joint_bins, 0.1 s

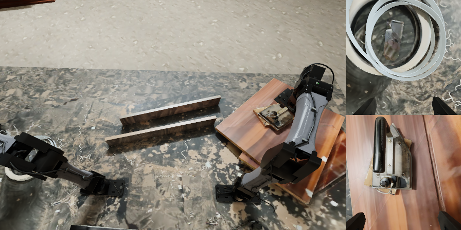R joints -26 93 102 -75 14 26, 311 -508 254, 25 -38 -89, -82 -57 0, 90. L joints 74 96 85 -70 5 24, 103 636 145, 11 12 -99, 76 -65 0, 69. Camera -116 -23 897, 51 2 -86, 4 -100 0

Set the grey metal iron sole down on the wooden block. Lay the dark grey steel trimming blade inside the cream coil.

done
